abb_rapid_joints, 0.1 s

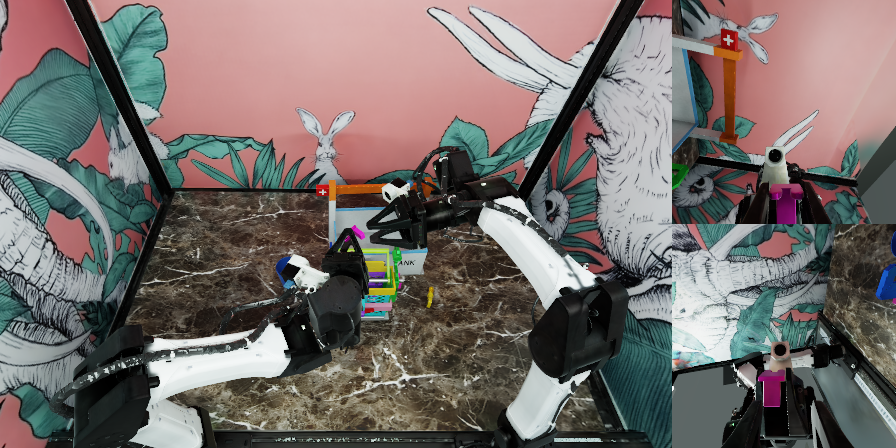R joints 17 102 98 -57 -77 34, 311 -34 337, -18 96 -20, -6 -21 -98, 35. L joints -65 82 54 32 -61 -100, 291 15 338, 100 -9 1, 1 22 98, 21. Camera -136 48 887, 64 -1 -76, 0 -100 1
T_ROB_R: MoveAbsJ [17.4,102.2,98.5,-57.5,-76.6,34.3], vmax, fine, tool0;
T_ROB_R: g_MoveTo 34.8;
T_ROB_L: MoveAbsJ [-65.5,82.0,53.9,31.7,-61.3,-99.6], vmax, fine, tool0;
T_ROB_L: g_MoveTo 21.3;

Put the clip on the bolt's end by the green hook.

T_ROB_R: MoveAbsJ [18.8,99.4,95.2,-48.7,-75.6,41.2], vmax, fine, tool0;
T_ROB_R: g_MoveTo 35.3;
T_ROB_L: MoveAbsJ [-65.4,82.2,53.8,31.5,-61.2,-99.5], vmax, fine, tool0;
T_ROB_L: g_MoveTo 7.1;
